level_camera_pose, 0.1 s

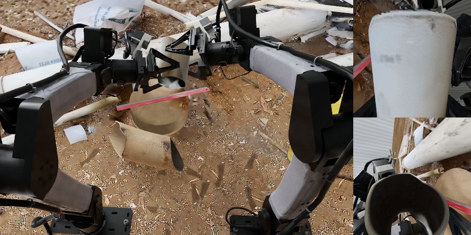R 0 486 499, -94 30 15, 32 93 17, 91. L -18 492 454, 95 23 19, 27 -93 -24, 82. Camera 699, 0 84 54, 100 0 0
R500621375406530515532593517091 L495623364595523519527407476082

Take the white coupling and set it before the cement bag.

R500621375406530515532593517092 L497624363594525522530407480071
